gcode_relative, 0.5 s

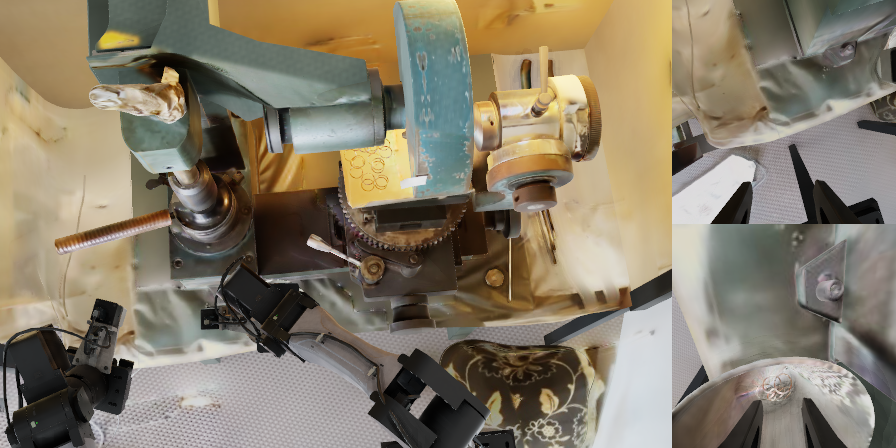R 256 22 43, 25 13 -96, 97 -7 24, 30. L 187 251 160, 38 -14 -91, -35 -94 0, 45. Camera 35 -55 1367, 26 -3 -97, -10 -99 0

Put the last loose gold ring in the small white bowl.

T1 G91 G1 X-1.8 Y-5.7 Z69.6 A9.0 B-6.2 C-3.3 S29.6
T2 G91 G1 X0.0 Y0.0 Z0.0 A0.0 B0.0 C0.0 S44.6
